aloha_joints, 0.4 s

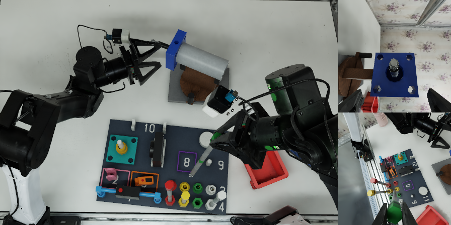R joints 27 72 98 -88 -34 -27, 159 -120 348, 12 68 -73, 90 -38 -21, 18. L joints -20 121 60 57 46 -90, 441 10 157, 40 -92 -4, 5 -2 100, 89. Camera -23 -23 990, 34 0 -94, 1 -100 1
[-0.350, 2.112, 1.045, 0.993, 0.802, -1.568, 0.99, 0.467, 1.249, 1.706, -1.541, -0.587, -0.477, 0.20]

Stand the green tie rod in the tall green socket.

[-0.350, 2.112, 1.045, 0.995, 0.802, -1.568, 1.00, 0.680, 1.112, 1.521, -1.479, -0.439, -0.491, 0.00]
